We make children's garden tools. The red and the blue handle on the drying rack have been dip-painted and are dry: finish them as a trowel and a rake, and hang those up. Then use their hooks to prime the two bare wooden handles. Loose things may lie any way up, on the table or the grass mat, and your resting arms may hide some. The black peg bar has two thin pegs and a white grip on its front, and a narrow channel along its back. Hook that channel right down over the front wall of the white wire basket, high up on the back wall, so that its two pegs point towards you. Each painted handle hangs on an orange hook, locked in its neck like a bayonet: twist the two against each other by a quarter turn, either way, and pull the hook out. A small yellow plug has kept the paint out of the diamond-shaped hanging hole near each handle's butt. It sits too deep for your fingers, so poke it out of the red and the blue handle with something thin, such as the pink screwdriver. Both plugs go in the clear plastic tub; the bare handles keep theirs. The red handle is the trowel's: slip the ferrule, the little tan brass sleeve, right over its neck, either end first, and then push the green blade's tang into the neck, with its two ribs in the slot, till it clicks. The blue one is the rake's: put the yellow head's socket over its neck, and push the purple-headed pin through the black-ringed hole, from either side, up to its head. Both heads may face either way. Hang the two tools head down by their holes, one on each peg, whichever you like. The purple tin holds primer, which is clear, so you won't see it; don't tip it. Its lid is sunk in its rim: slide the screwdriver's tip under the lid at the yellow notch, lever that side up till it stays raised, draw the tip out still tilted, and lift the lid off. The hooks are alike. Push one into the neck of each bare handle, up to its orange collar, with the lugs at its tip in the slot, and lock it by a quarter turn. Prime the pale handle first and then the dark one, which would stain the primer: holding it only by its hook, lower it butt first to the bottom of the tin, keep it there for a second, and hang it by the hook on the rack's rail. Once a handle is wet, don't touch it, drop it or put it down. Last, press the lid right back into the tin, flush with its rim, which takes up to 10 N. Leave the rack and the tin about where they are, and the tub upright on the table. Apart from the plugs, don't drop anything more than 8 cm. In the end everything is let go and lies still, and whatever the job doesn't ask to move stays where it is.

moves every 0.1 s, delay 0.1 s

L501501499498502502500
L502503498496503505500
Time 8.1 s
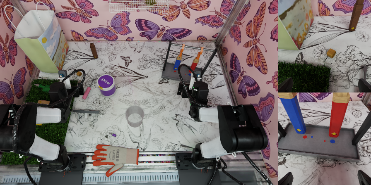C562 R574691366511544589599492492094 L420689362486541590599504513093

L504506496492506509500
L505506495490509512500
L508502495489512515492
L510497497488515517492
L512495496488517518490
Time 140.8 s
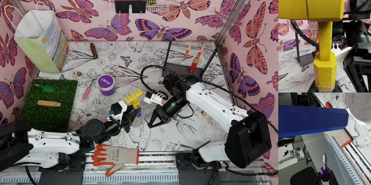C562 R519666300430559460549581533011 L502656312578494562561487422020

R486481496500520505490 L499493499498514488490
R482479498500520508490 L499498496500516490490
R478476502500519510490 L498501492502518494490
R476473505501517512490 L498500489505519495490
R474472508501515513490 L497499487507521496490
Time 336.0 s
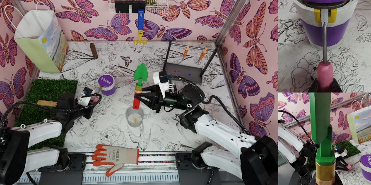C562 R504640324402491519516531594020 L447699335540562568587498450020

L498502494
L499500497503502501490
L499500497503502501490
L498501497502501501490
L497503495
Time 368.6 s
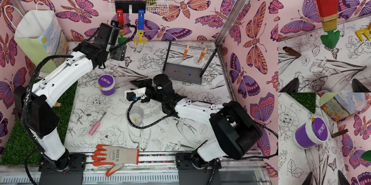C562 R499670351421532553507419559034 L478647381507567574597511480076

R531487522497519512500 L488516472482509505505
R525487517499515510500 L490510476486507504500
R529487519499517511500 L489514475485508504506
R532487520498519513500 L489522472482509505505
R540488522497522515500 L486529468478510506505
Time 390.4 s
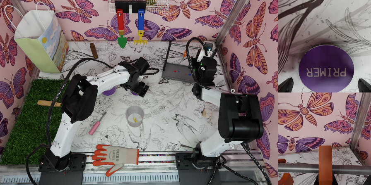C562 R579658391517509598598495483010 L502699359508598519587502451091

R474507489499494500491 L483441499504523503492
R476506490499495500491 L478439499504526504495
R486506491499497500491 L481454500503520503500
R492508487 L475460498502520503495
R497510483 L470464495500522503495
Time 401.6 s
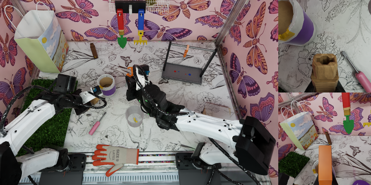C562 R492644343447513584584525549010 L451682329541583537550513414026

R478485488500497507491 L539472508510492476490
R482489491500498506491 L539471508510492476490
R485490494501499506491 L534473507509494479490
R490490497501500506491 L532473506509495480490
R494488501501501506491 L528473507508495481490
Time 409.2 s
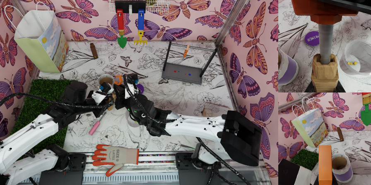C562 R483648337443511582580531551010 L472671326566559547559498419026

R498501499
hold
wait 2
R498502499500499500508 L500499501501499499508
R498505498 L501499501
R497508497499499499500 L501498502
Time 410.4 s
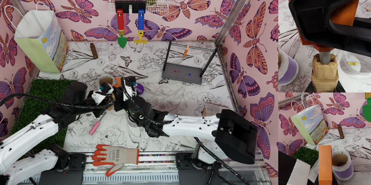C562 R481652336443512581580531551010 L472671326566558547559498419026

R498510497 L502496502
R498512496 L502496502
R497514496 L502496502
R497516496499498497500 L502496502
R497516496498498496500 L502496502
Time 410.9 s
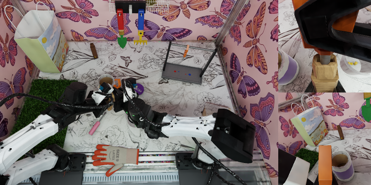C562 R481653336444510582580532550010 L472672326566559547559498419026

R497516496498497495500 L502495502
R497515495498497495500 L503495502
R497515495498497495500 L503495502
R497515495498497495500 L502495502
R497515495498497495500 L502494502
R498513496498497495500 L502494502
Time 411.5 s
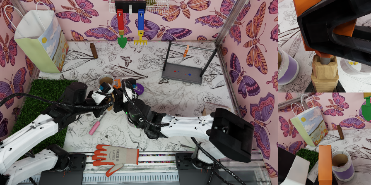C562 R481654336444511582580532551010 L472672326566558547559498419026

R499510497498498496500 L501495502
R499506498499499497500 L500497502
R500506498499499497500 L500497502
R500506498499499497500 L500497502
R500506498499499497500 L500497502
R500506498 L500497502
R500505499 L500496503
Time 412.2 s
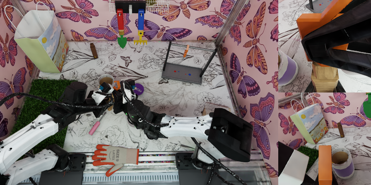C562 R481656335443512581580531551010 L472672326567559546558498419026

R500504499 L500496503
R500504499 L501496503
R500503499 L501495503
R500502499 L501495503
R500502499 L500495503
R500502499 L500495503
R500502499 L500496503
R500502499 L501496503
R500502500 L501496503
R499502500 L500496503
R499503500 L500496503
R499502500 L500496503
R499502500 L501496502
R499502500 L501496502
R499502500 L501497502
R499502500 L501497502
R499502499 L501497502
R499502500 L501497502
R500502500 L501497502
R499502499 L501497502
R499503499 L501497501
R499503499 L501497501
R499503499 L501498501
R499503499 L500498502
R499503499 L500498501
R499503499 L501498501
R499503499 L501498501
R500503499 L501498501
R500501501500498501490 L500499501500502499490
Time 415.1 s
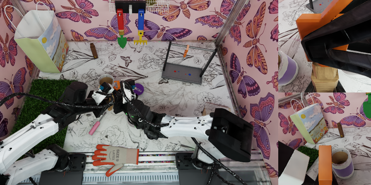C562 R481655335443512582580530551010 L473671326566559546559498419026

R501500502501496502491 L499500501499504499490
R500500501503490503491 L500501500497511497490
R499501499504484504491 L500502498495516497490
R499503496505480505491 L500503495493520496490
R498502494505477506491 L499503492492522497490
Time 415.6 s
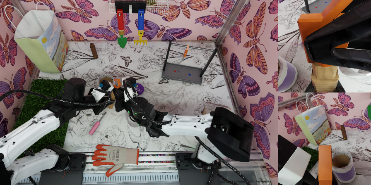C562 R481654337435506576574529561010 L473670329573557538549494413026

R497503492504476506491 L498504489492523496490
R496504490504475506491 L497504487491524496490
R495504488504474506491 L497506484489524495490
R495503486504473506491 L497506481488524495490
R495503483504472505491 L496506478487525494490
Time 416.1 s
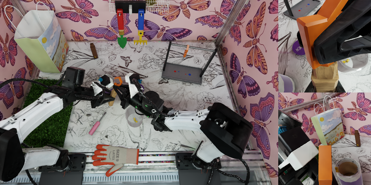C562 R482654340420496560557526578010 L472670333582555516526490404026

R495502480504471505491 L496506474485525494490
R495501478504470506491 L496506472484525494490
R494499476504469506491 L495505469482525494490
R493497475503471506491 L494503467482521494490
R493494474502474505491 L494502466482517494490
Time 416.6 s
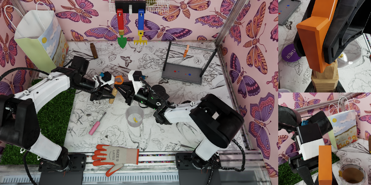C562 R482655343410488541538521590010 L472671337584554491499485401026

R493494472501478504491 L494501464484511495490
R495494474499482503492 L495500465485507496490
R495494477498485503492 L496501468485505496490
R496495480497487503492 L496501470485504497490
R496495481497488502492 L496501471485503497490
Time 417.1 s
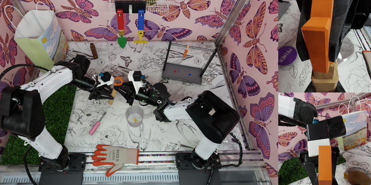C562 R482655340406486531529518594009 L471671335583553484491484402026

R497495484497490502492 L497501474486503497490
R497496487496492502492 L497502477486502498490
R498496490497494502492 L498502480487501498490
R499496493497496502492 L498501484489500499490
R499496496499498502492 L498500488492500500490
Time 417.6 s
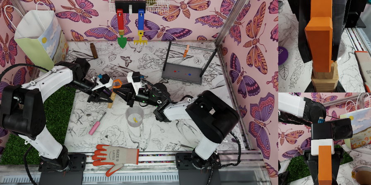C562 R481655337404487523520522595009 L470671331584549477488476404026

R500495499 L499500493494499500490
R500495501 L499500495496499500490
R501496502502502501492 L499500497497499500490
R501495502503502501492
R501495503503502501492
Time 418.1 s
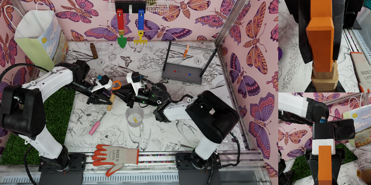C562 R480655336403487522518524595009 L469671329584548476488473404026

R501495503503502501492
R501495503503502501492
R501495503503502501492
R501495503503502501492
R501495502503502501492 L500499499498500501526
R501495502503502501492 L500500499498500501526
R502495504503502501492 L500500498498500501518
R504495509503505502492 L501502495497501503500
R504495509503504502492 L500502495497501503500
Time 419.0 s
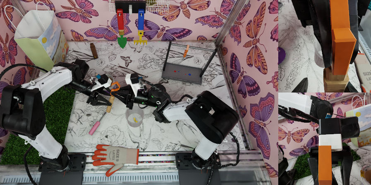C562 R479656334403488519516524596010 L469671330585547478489475404050

R504495509503504502492 L500502495498501503500
R504495508502504502492 L500502496498501503500
R504495508502504502491 L500502496498501502500
R503495506502504502491 L499502496498500502500
R502496506502503501491 L499503496498500502500
R501497504501503501491 L499503496498500502500
R501497504 L499503496
R501497504 L499503497
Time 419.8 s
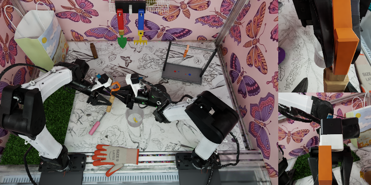C562 R479655334403487520517523596010 L470670330585547477489474404050

R501498503 L498503497
R501498502 L498503497
R500498501 L499502498
L499502498
hold
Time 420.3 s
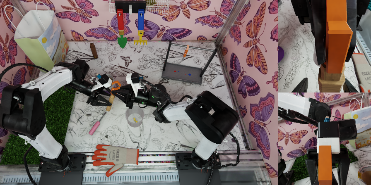C562 R480655335403486522518523596010 L469671330585548477489473404050

hold
hold
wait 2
L496497498500501500500
L493496496499502501500
L488492497
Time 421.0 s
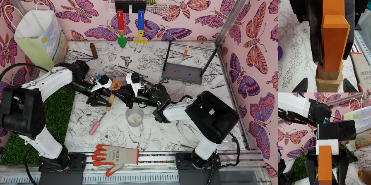C562 R480655335403486522518523596010 L469671328584548475489471405050

L483489502
L479486508
L477487509
L478493515502499501500
L480499521501496503500
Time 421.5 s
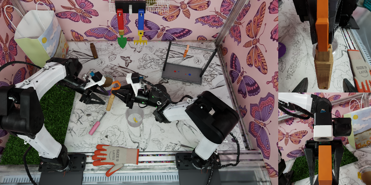C562 R480655335403486522518523596010 L462666331584549477490473404050

R498502504500500498491 L481503531503492505500
R495503507500501496491 L481505540505488507500
R495503507500501496491 L485507535504489506500
R492500512500502495491 L485508541505486507500
R490499517500503494491 L484507546506484507500
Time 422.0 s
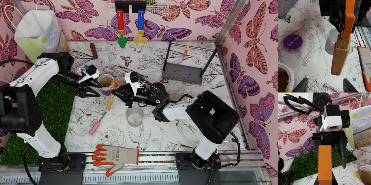C562 R479655337403489522519522596010 L456666339583555489503477403050

R490498518500504494491 L485505547507484507500
R488494524500505492491 L484503552508482507500
R485492528501506491491 L483502555509481507500
R486491527501506491491 L485500551509482507500
R486489528502506490491 L483499555510481507500
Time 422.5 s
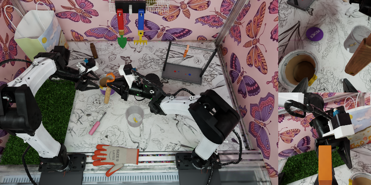C562 R473649345404494527525517595010 L452668352578562508524483404050

R486493530501507488491 L483498558511479506500
R488495526501506489491 L484497552511481505500
R487494529502506488491 L484497555511480505500
R486498531503507486491 L483498557512478505500
R488503527502506488491 L486498549510482504500
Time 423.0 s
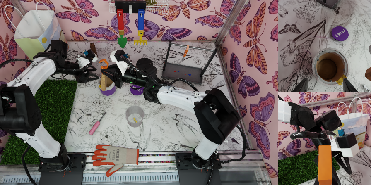C562 R468639354406500533533508594010 L450669365569566529545493411050

R489508527502506488491 L485501551511480503500
R489515527502505487491 L484504553511478502500
R490517523501504489491 L486505546510482502500
R491512521502504492491 L485507549511480501500
R492510518503503494491 L484509552513478501500
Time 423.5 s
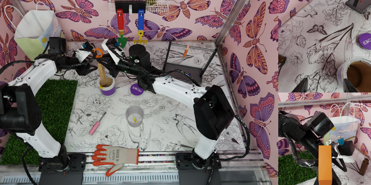C562 R465635362408507539539499592010 L446669378558564550564502423050

R492516516502502495491 L483513554515475500500
R493524512501501496491 L482513555516473499500
R496530508498501496491 L482510553518473497500
R496532506497501497491 L481505551520472496500
R497526505497501498491 L481503547522473495500
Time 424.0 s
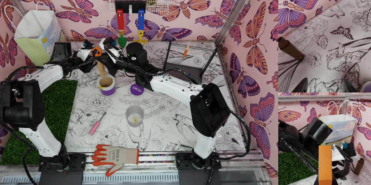C562 R464637365409509540540495591010 L443678390541558570583508444050

R497523504498500498491 L481500544523473494500
R497519504 L482498541524473493500
R497518503 L482496538525474492500
R497518503 L484495534526475491500
R498518503 L485494531526475490500
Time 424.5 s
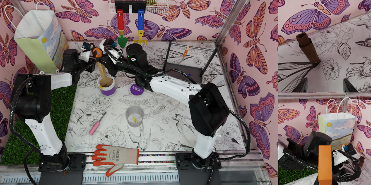C562 R464639365409509541540495591010 L442686399524545586595510469050

R498517503 L486494528526477490500
R499511502 L488493526526479490500
R500503501 L489492522525481491500
R500498499 L491490519523484492500
R500497499 L493484516520487494500
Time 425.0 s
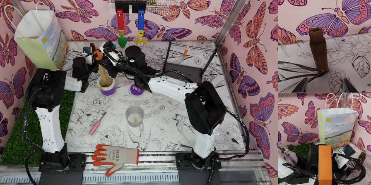C562 R463644366409511541541496591010 L441695406505527596600504494050

R500498499 L494481515519490495500
L495482514517492495500
L496488513515493496500
L497491510512495497500
L498493508510495497500
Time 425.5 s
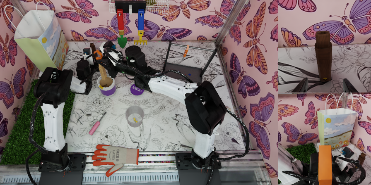C562 R463644366409511541541496591010 L441695409499518598600500501050

L499493508510495497500
L499493508510496497500
L499493507509497498500
L498492505508497498500
L497490505508497499500
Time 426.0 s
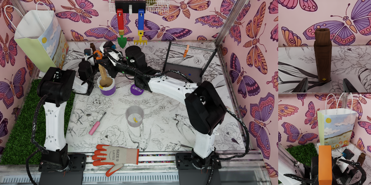C562 R463644366409511541541496591010 L442696410497516599600499503050

L497490505508497499500
L498490505508498499500
L499492505507498499500
L499493503506499499500
L500493502504499499500
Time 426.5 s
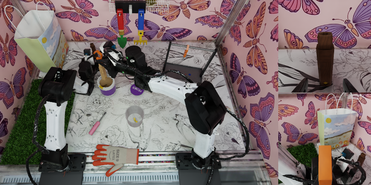C562 R463644366409511541541496591010 L441695411495511599600498505050

L500495501
L500497500
hold
hold
hold
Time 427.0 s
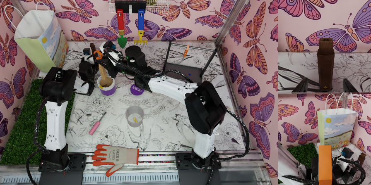C562 R463644366409511541541496591010 L441694411495508600600497506050

hold
R500500500501500501491
R500502501502500502491
R499511501502500502491
R499519501503500503491
R498529502502500502491
R497537504
R496544504
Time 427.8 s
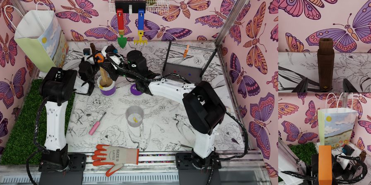C562 R464650366409509541541495591010 L441694411495508600600497506050

R496545504
R497535503
R497527503501500501491
R497521503501500501491
R497521503
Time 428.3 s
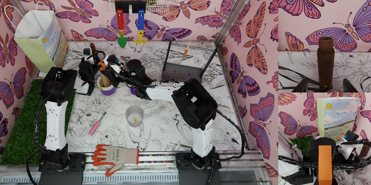C562 R464662366409510541541496591010 L441694411495509599600497506050

R498524502
R498525502
R498520502
R498518502499500499491
R498518502
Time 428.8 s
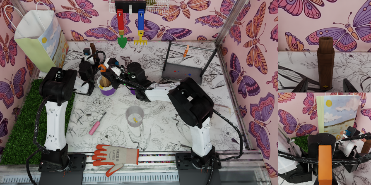C562 R464666366409509541541496591010 L441694411495509599600497506050

R498519501
R499522501
R499524501
R499521502
R498517502
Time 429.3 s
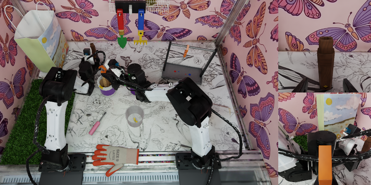C562 R464669366409509541541496591010 L441694411495509599600497506050

R499514501
R499513501
R499513501
R499513502
R499512501
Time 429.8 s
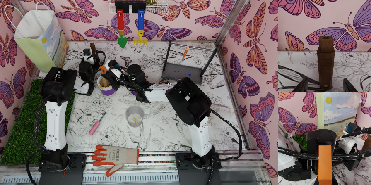C562 R464670366409510541541496591010 L441695411495509599600497506050

R499508501
R499502501
hold
hold
hold
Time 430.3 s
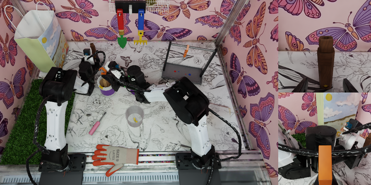C562 R463672366409510541541496591010 L441695411495509599600497506050

hold
hold
hold
hold
hold
hold
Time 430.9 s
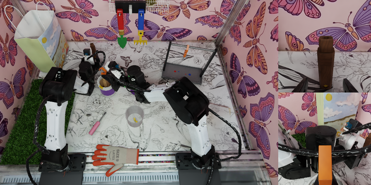C562 R463672366409510541541496591010 L441695411495509599600497506050

hold
hold
hold
hold
hold
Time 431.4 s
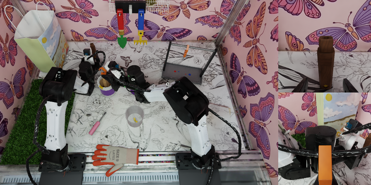C562 R463672366409510541541496591010 L441695411495509599600497506050

R501500499498500498491
R501499499497500497491
R502487498496500496491
R503475497496500496491
R503460496497500497491
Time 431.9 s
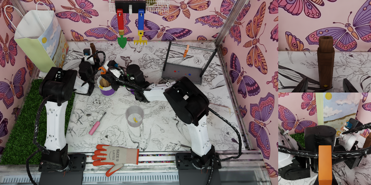C562 R463672367410514540541498591010 L441695411495509599600497506050

R503445497
R502431498
R502423498504500504491
R502426498505500505491
R503432497505500505491
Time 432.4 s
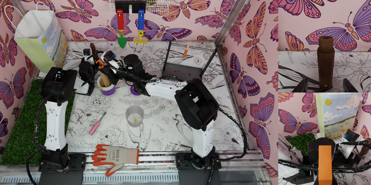C562 R463655367410517540540499591010 L441695411495509599600497506050

R503446496504500504491
R504454496504500504491
R504463496504500504491
R504467496504500505491
R504467496505501505491
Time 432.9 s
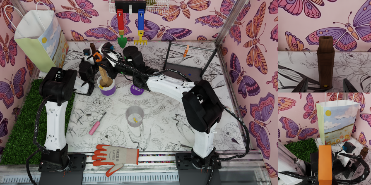C562 R462649367410518540540499592010 L441694411495509599600497506050

R504465496506500506491
R504465496506500506491
R504464496506500506491
R503467496506500506491
R502476498504501505491
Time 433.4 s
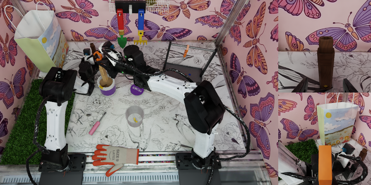C562 R463645367410516540540498591010 L441694411495509599600497506050

R500488500502500503491
R499499501
R499503501
R498503501
R499504501
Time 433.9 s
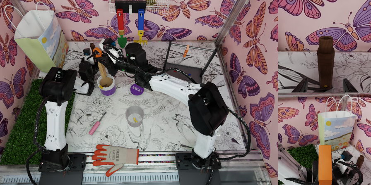C562 R464639366409511541540496591010 L441694411495509599600497506050

R499504501
R499504501
R499505501
R499505501
R499504501
R499504501
R501501502499501499491
R503497503499503499491
R517496508500507499491
R531498512499511499491
R544502513499515499491
